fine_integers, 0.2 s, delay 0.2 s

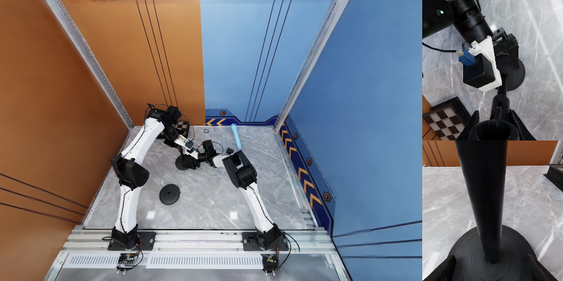R 422 103 29, 1 95 -30, 100 -1 0, 79. L 423 114 179, 8 -22 -97, -85 49 -18, 35. Camera -56 -62 796, 64 0 -77, 0 -100 0
42208,10333,2872,-14441,-14217,-10516,7869,42270,11382,17889,15222,-26817,3532,3464

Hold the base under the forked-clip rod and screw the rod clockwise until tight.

41976,10044,1412,-14872,-14254,-10250,7850,42182,11628,18161,15293,-26889,3592,3412
